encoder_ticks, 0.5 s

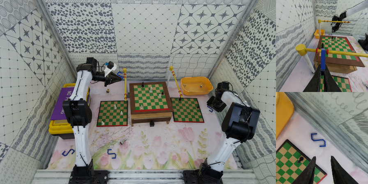R joints -21 115 86 -42 8 25, 416 -492 71, 23 -25 -94, -74 -67 0, 36. L joints 0 133 138 -72 68 67, 500 162 268, 15 -93 -34, -99 -16 0, 5. Camera -99 49 879, 63 -1 -78, 0 -100 1
1805,3359,3030,1575,2145,2333,36,2053,3567,3613,1228,2819,2814,5

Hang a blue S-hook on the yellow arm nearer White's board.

1805,3359,3030,1573,2145,2333,36,2040,3552,3580,1303,2805,2775,0
